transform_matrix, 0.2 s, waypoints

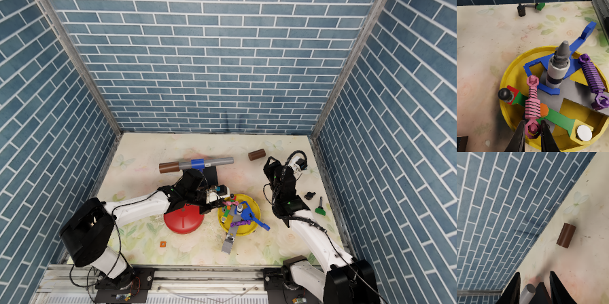R 376 -247 233, 96 0 -27, -23 -50 -83, 30. L 250 -46 118, 10 -79 -61, -99 -9 -5, 15. Camera -108 -59 899, 63 -1 -78, 0 -100 2
right matrix: 0.134 -0.232 0.963 0.376 -0.865 -0.502 0.000 -0.247 0.483 -0.833 -0.268 0.233; gripper: 0.030
left matrix: 0.012 -0.995 0.100 0.250 -0.607 -0.086 -0.790 -0.046 0.795 -0.051 -0.605 0.118; gripper: 0.015

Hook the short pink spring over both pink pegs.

right matrix: 0.135 -0.233 0.963 0.376 -0.865 -0.502 0.000 -0.247 0.484 -0.833 -0.269 0.232
left matrix: 0.025 -0.996 0.091 0.249 -0.512 -0.091 -0.854 -0.047 0.859 -0.025 -0.512 0.112; gripper: 0.000
